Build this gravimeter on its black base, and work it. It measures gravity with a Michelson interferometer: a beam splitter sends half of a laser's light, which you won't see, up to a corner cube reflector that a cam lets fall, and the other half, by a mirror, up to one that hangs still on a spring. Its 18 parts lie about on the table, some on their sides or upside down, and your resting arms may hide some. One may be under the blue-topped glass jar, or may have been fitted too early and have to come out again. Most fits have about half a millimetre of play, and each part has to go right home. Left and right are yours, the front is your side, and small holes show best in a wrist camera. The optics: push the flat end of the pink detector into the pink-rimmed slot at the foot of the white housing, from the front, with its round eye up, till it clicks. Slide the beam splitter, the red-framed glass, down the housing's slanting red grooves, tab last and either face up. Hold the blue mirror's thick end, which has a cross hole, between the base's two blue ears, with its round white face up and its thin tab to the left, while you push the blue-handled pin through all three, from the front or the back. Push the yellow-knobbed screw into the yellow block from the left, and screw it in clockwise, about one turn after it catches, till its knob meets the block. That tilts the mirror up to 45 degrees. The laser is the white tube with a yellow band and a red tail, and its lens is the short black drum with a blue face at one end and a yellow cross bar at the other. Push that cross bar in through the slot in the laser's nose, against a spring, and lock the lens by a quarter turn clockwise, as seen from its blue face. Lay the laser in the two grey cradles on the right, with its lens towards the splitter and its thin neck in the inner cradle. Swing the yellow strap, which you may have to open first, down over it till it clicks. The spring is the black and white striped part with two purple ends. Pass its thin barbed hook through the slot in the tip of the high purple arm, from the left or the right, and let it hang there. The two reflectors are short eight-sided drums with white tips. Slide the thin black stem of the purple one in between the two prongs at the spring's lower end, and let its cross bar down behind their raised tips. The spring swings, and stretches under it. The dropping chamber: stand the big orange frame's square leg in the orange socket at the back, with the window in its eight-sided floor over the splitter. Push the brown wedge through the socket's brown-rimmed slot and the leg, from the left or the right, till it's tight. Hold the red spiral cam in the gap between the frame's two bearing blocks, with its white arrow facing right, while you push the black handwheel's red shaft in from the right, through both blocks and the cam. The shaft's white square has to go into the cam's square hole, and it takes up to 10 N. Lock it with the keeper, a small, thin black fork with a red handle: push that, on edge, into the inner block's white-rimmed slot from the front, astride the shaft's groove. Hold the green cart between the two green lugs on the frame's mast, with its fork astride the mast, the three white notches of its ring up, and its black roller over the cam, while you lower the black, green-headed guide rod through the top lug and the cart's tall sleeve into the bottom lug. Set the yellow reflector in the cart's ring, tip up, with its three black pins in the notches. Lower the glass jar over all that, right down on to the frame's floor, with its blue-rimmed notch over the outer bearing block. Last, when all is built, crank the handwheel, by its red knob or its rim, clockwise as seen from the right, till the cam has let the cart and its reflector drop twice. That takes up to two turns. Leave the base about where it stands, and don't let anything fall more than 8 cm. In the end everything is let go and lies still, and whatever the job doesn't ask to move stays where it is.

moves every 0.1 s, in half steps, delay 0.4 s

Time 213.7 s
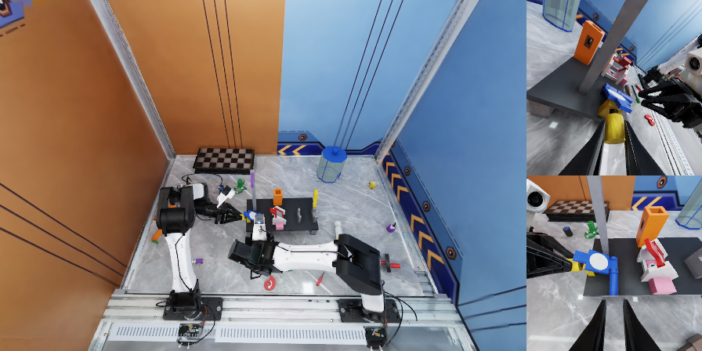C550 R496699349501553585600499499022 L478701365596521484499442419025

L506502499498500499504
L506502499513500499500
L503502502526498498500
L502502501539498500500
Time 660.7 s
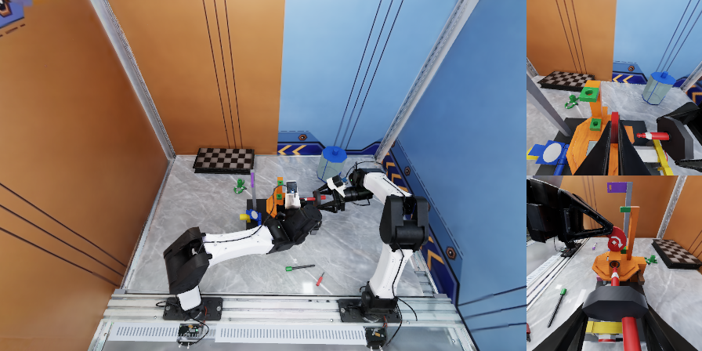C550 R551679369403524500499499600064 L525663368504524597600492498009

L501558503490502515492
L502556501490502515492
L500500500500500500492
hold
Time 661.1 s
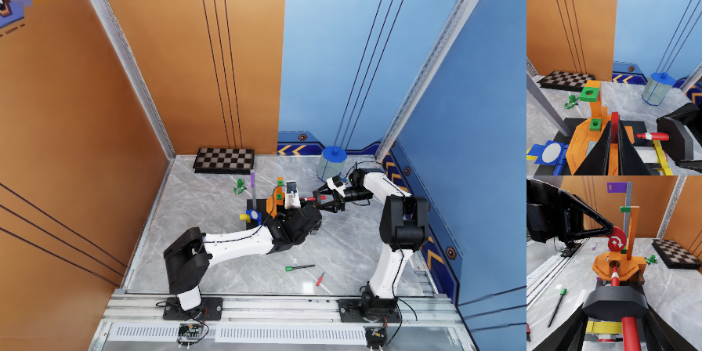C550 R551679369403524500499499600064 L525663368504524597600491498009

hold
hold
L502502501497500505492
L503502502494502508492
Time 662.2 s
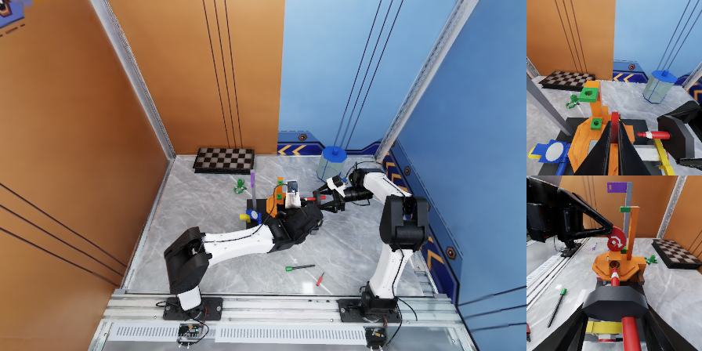C550 R551679369403524500499499600064 L525663368503526596600495498009

L498504506
L496502507
L496502507
L494502506
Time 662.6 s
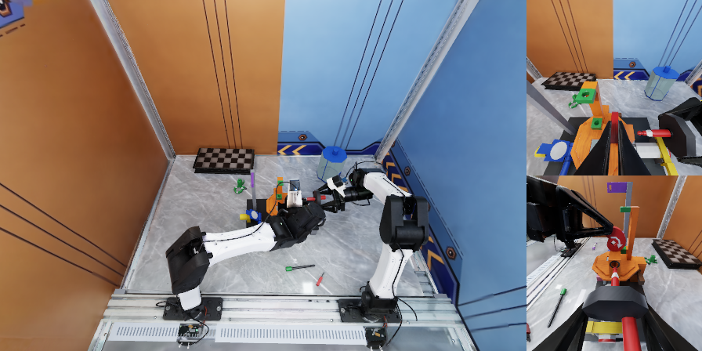C550 R551679369403524500499499600064 L526663368503529596600499498009

L493502507
L491500506
L491500506
L491500506
L488498507
L488498507
L488498507
L489496505
L491496506
L496496502
L501494498
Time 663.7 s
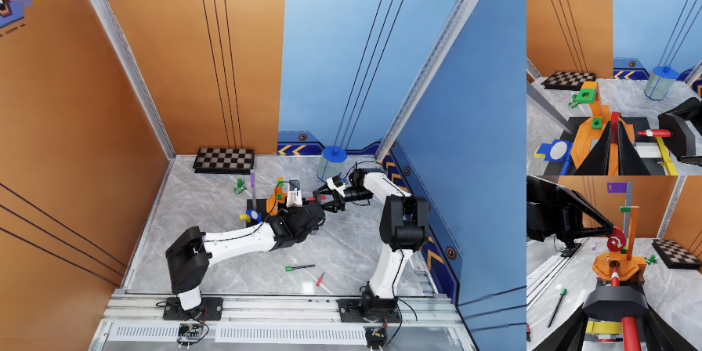C550 R551679369403524500499499600064 L526663368503529596600498497009

L501494498
L504496498
L506494499
L506494499
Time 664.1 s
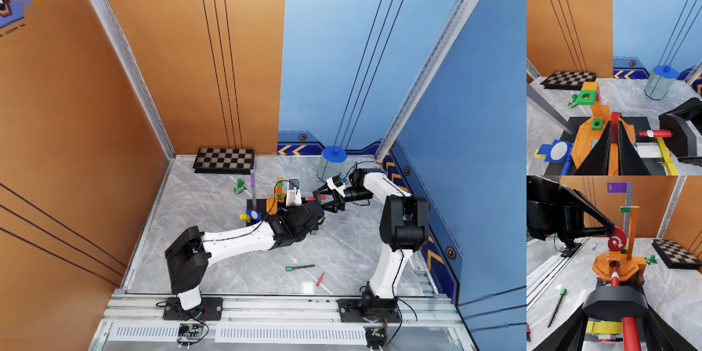C550 R551679369403524500499499600064 L525663368503530595600499497009

L510492499
L509490501506498494492
L511486502508496496492
L511484502509496494492
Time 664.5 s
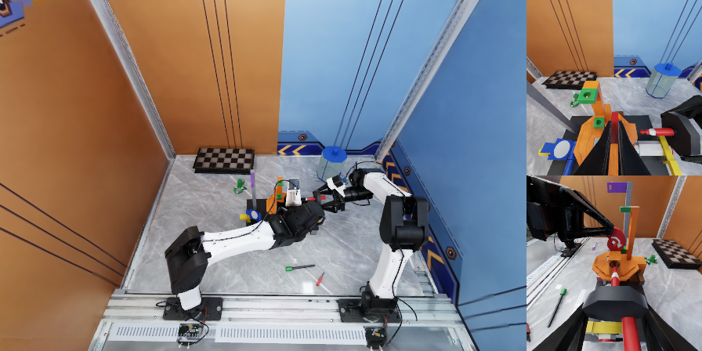C550 R551679369403524500499499600064 L525664368503532595600501497009

L507486504507496493492
L503484507508496491492
L501484506508496491492
L501488506508496491492
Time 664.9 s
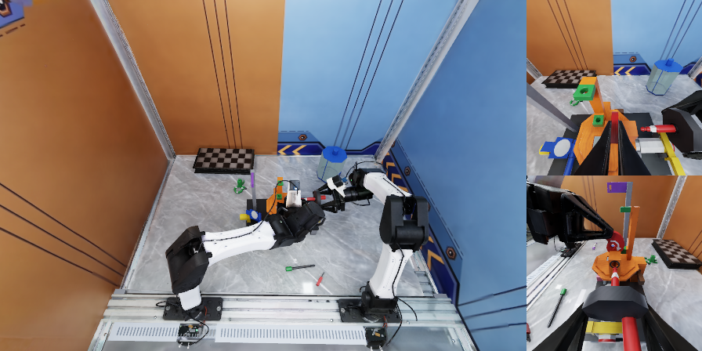C550 R551679369403524500499499600064 L525666368503533594600502496009

L501488506508496491492
L501490506508496491492
L501490506508496491492
L501494506508496491492
L500500500500500500492
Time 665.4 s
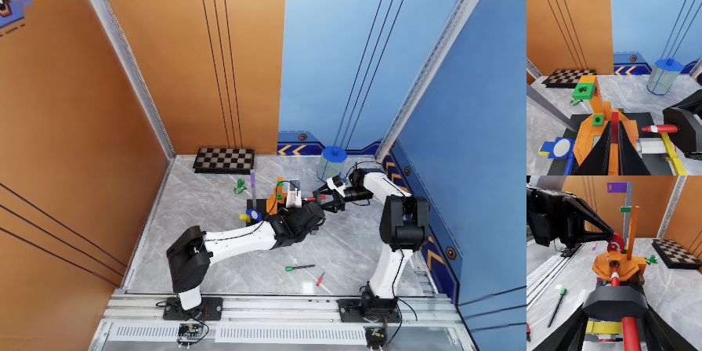C550 R551679369403524500499499600064 L525666368503533594600503496009

L500500500
hold
hold
L500496500
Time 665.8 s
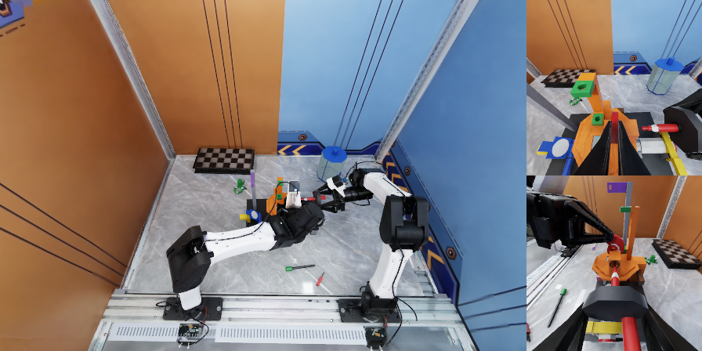C550 R551679369403524500499499600064 L525667368503533594600502496009

L500496500
L500496500
L500496500
L500496500
L500496500
L500496500
L500496500
L500496500
L499496502
L499496502
L500496500
L500496500
hold
L499496502
L499496502
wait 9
L501498503502498497492
L501498503503498495492
L501498503506498494492
L499500504507496493492
L499500504508496491492
L499504504507496490492
L499512502504498493492
L500516500503498492492
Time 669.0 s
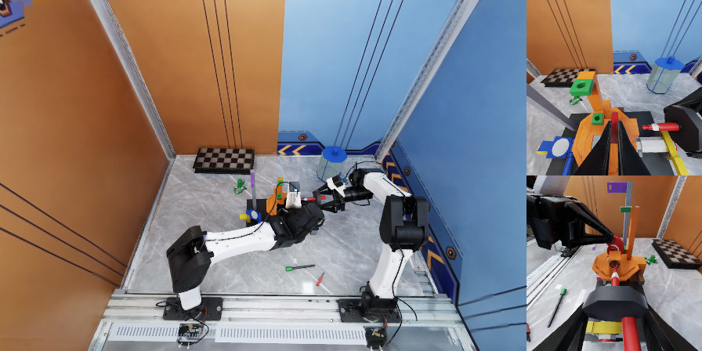C550 R551679369403524500499499600064 L525667368503533594600502496009

L500518500503500492492
L502518501502500494492
L503520499
L503520499
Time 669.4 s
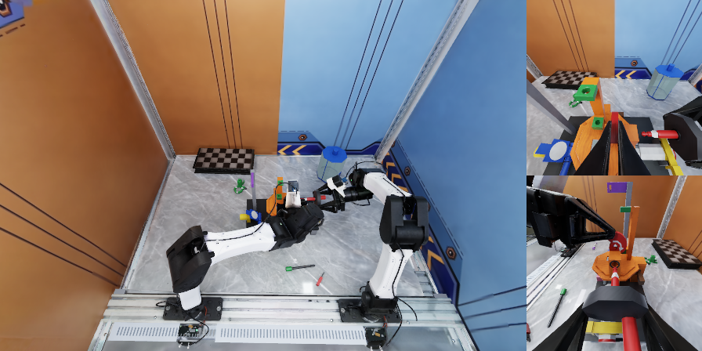C550 R551679369403524500499499600064 L525666369501529596600499499009

L503526499
L504530498
L504532498
L504532498
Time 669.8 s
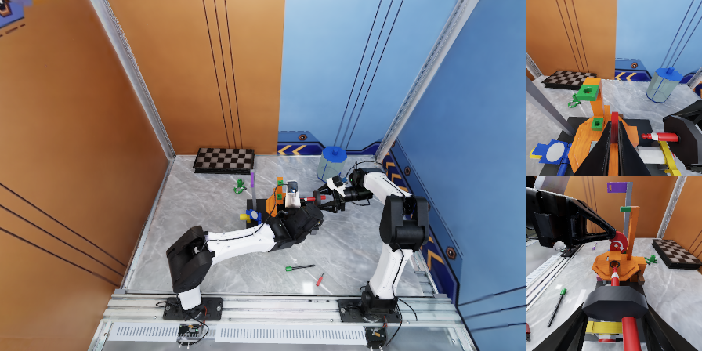C550 R551679369403524500499499600064 L524666369501526596600496500009

L504534498
L504536498
L504536498
L504536498495504504492
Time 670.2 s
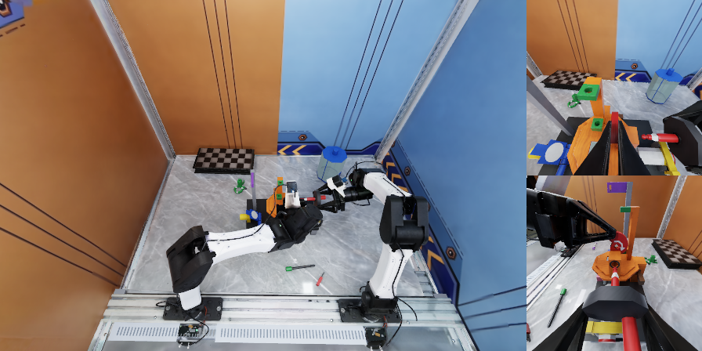C550 R551679369403524500499499600064 L524666369501526597600495500009

L504534498495504504492
L504536498495504504492
L504534498495504504492
L504534498495504504492
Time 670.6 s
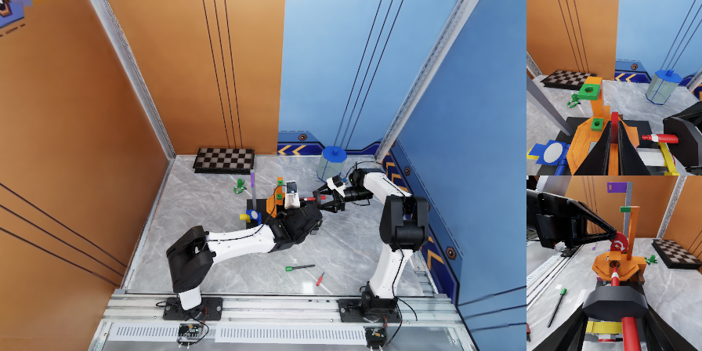C550 R551679369403524500499499600064 L524666369501525597600494501009

L504534498494504506492
L500500500500500500492
hold
hold
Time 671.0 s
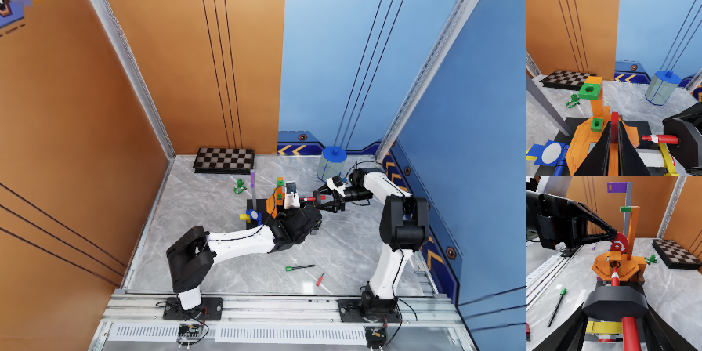C550 R551679369403524500499499600064 L524666369501524597600493501009

hold
L504502498
L508502496499502504492
L508502496498502506492
L508502496500502507492
L508502496500502507492
L508504496499502509492
L508504496498502506492
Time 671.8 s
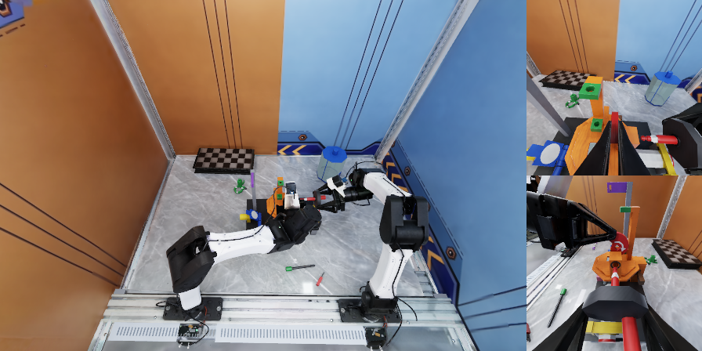C550 R551679369403524500499499600064 L525666369501524597600493501009

L508506496497502505492
L504504498
L501504498497502501492
L501504498
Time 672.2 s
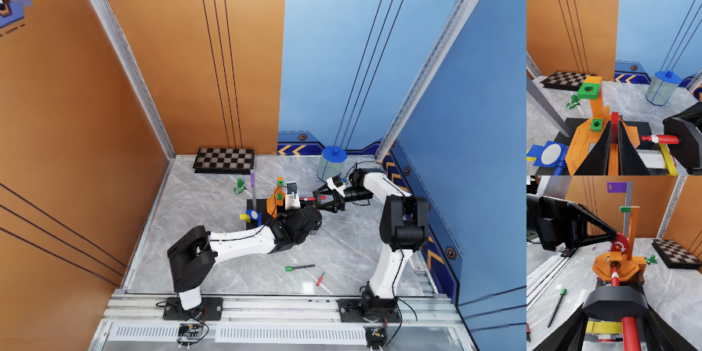C550 R551679369403524500499499600064 L525666370501523597600495501009

L501504498
L503504495496502502492
L507506493497502505492
L507506493497502505492
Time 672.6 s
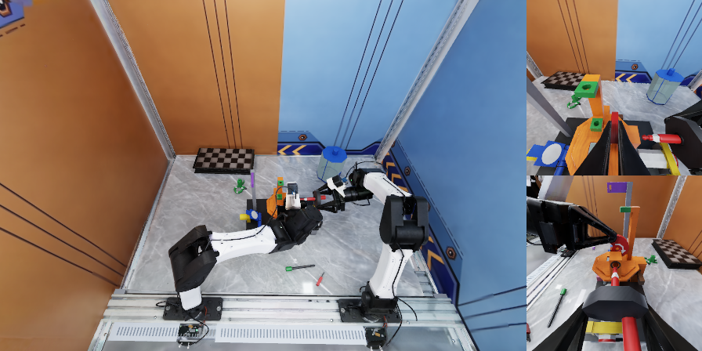C550 R551679369403524500499499600064 L525667370500524597600496501009

L506506494
L503496495
L503484495503500492492
L502480494502500489492
L502482494502500489492
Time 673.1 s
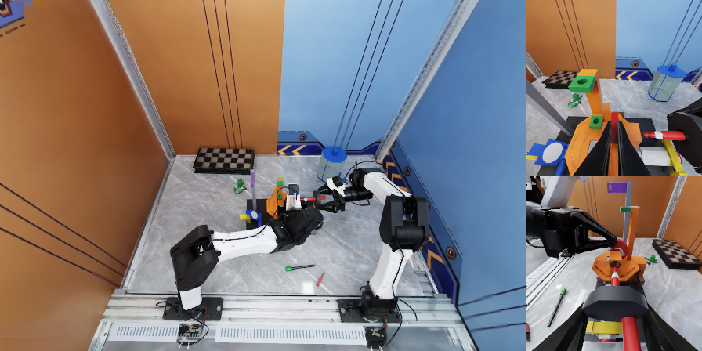C550 R551679369403524500499499600064 L525670370500526597600500500009

L503484495503500492492
L504484493502502494492
L504486493502502497492
L504486493
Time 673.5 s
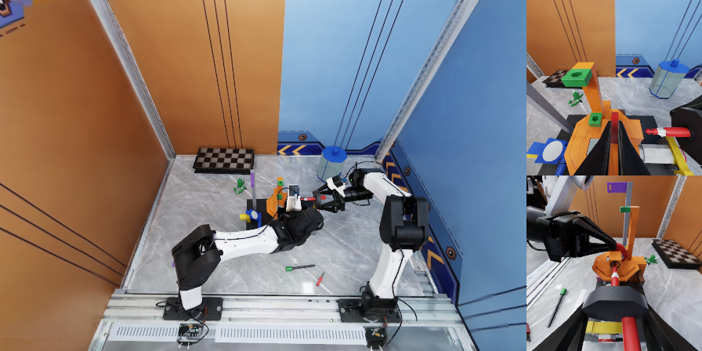C550 R551679369403524500499499600064 L525672370499527596600501500009

L503486495
L503488495501500496492
L499490497
L498490499502498494492
L499490497
L499492497501500496492
L499492497
L501492496501500496492
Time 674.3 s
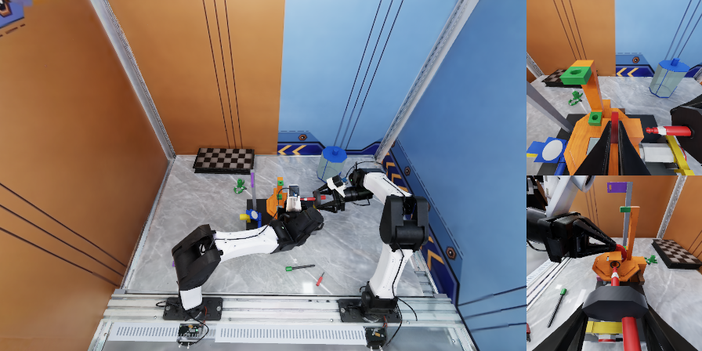C550 R551679369403524500499499600064 L525672369500528596600501500009

L499492497
L499492497500500493492
L499492497
L499492497
L499492497
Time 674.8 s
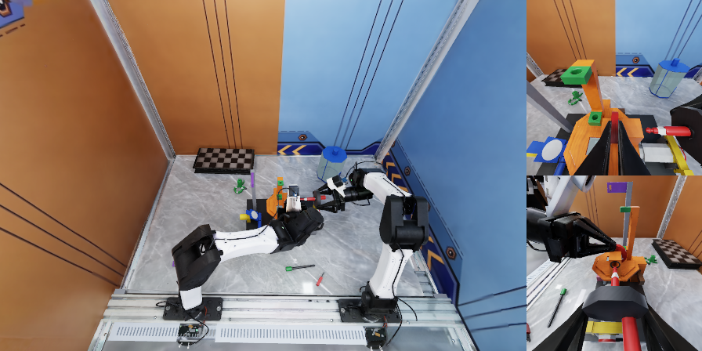C550 R551679369403524500499499600064 L525672369500528596600501500009

L501492496
L502492497
L499492497
L498492499
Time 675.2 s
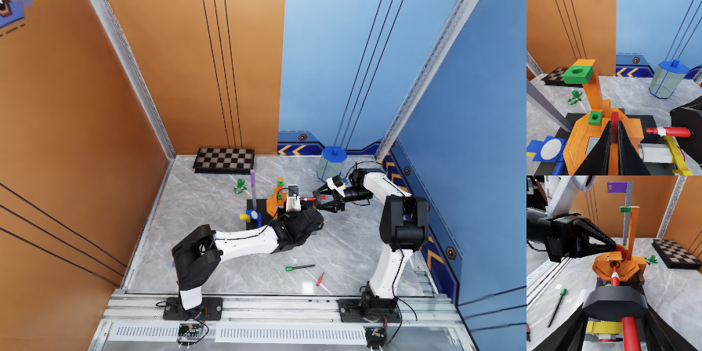C550 R551679369403524500499499600064 L525672369500528596600499501009

L499492497
L501492498
L500492500
L499492502
L499492502
L500492500
L500492500
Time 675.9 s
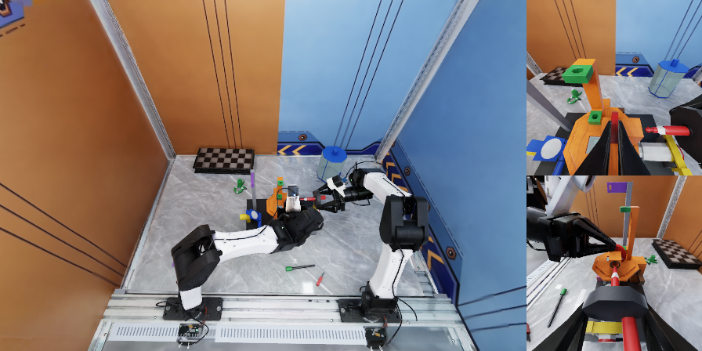C550 R551679369403524500499499600064 L525672369500529596600499500009

L500492500
L499494502
L499494502
L499494502
L500494500
L500494500
L500494500
L499494502
L499494502
L499494502
L500494500
L500496500
L500496500
L499496502
L499496502
L500496500
L502496501
R498500499 L503496499
R498502499500502500490 L504496498
R496502499 L505496496502500501492
R494502498500504500490 L501494498
R493494500 L501494498
R491490499 L501494498
R493486500 L501494498
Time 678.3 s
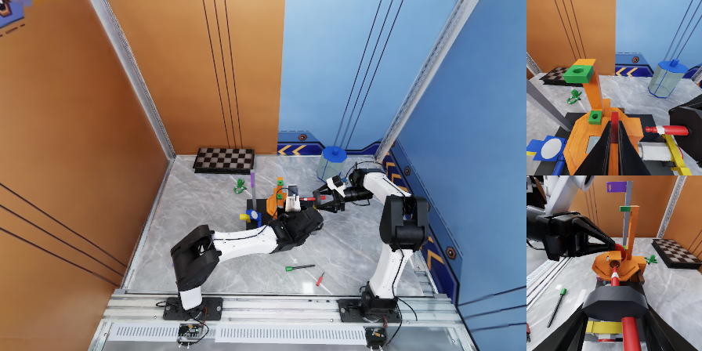C550 R551679369403524500500500600064 L525672369500529596600499500009

R496488499 L502494497
R496488499 L502494497
R497488498 L501494498
R497488498 L503494499502500501492
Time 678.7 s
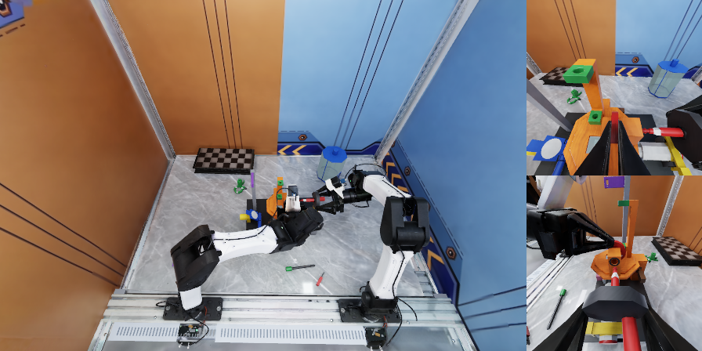C550 R550681369403525501501501600064 L525672369500529596600499500009

R497488498 L503494499
R498492499 L503496499
L502496501
hold
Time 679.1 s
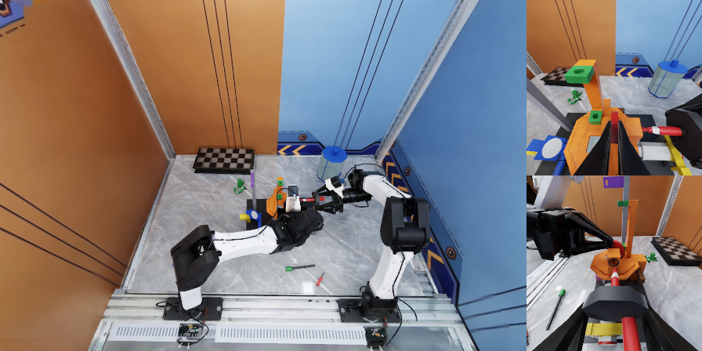C550 R550680369403525501501501600064 L525672369500528596600499500009

hold
hold
L502506501
L502508501
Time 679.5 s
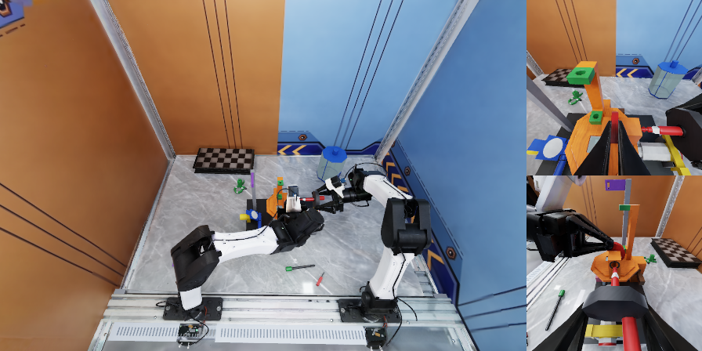C550 R549679369403525501501499600064 L525671369500527596600499501009

L502508501
L502508501
L503508499
L503508499
L503508499
L502508501
L503506499
L503506499
L503506499
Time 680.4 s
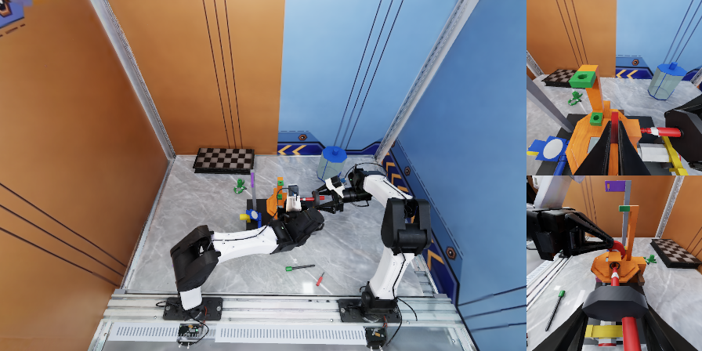C550 R549679369403524501501499600064 L525670369500527596600499501009

L502506501
L503506499
L503506499
L503506499
L502506501
L503506499
L503506499
L503506499
L502506501
L503506499
L501506498
L501506498
L500506500
R499500502 L500504500
R496502502500498500490 L500504500
L500504500
R496500502 L500504500
R498500503 L500504500
R497500505 L500504500
R495500504
R494502506
R492502504
R491502506
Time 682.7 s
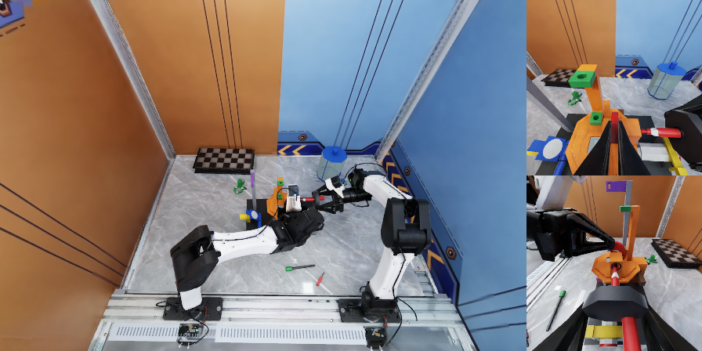C550 R549679369403524501501499600064 L525670369500527596600499500009

R488500507
R485500504
R484500502
R486496500
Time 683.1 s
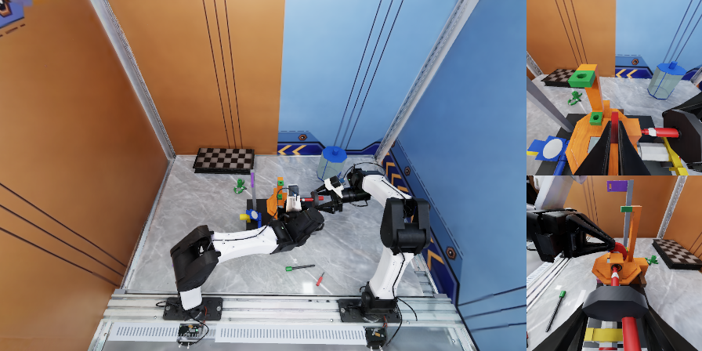C550 R548679369403524500500499600064 L525670369500527596600499500009

R486496500
R486494500
R486494500505502496490
R486496500505502496490
